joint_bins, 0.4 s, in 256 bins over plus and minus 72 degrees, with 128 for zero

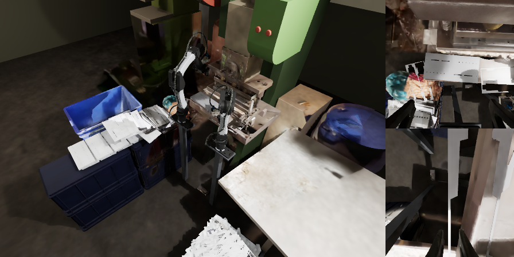R joints 34 88 45 -42 -7 -60, 198 -43 30, 1 15 -99, 100 7 2, 20. L joints 14 77 98 -84 6 11, 276 247 318, 47 0 -88, 1 -100 1, 93. Camera -800 -731 1170, 49 50 -71, 71 -70 0

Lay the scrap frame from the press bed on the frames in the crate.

128 131 125 134 128 128 54 128 128 128 128 128 128 255
